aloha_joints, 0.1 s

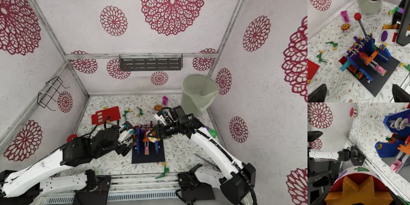R joints 28 68 63 -50 -51 28, 177 -58 269, -4 86 -52, 30 -48 -82, 71. L joints -66 58 69 -54 -20 -6, 163 72 303, 60 -49 -64, -73 -67 -17, 92. Camera -116 -46 884, 65 -3 -76, -4 -100 0
[-1.151, 1.016, 1.200, -0.935, -0.346, -0.100, 0.97, 0.489, 1.182, 1.095, -0.873, -0.899, 0.486, 0.75]

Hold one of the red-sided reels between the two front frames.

[-1.221, 1.037, 1.189, -0.825, -0.407, -0.037, 0.97, 0.532, 1.237, 1.085, -0.612, -0.997, 0.692, 0.32]
